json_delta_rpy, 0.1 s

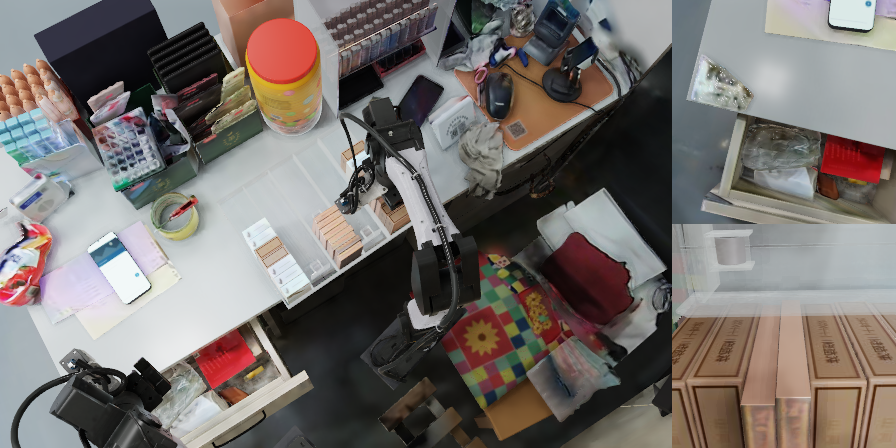R 235 -347 132, -1 -2 -100, 98 -21 -1, 62. L 276 245 298, 47 -2 -88, -1 -100 1, 92. Camera 3 46 1442, 19 -20 -96, -72 -70 1

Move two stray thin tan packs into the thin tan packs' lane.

{"right": {"position": {"x": -0.1, "y": 0.0, "z": -3.1}, "rotation": {"roll": 0.1, "pitch": 0.2, "yaw": -0.1}, "grip": 0.69}}
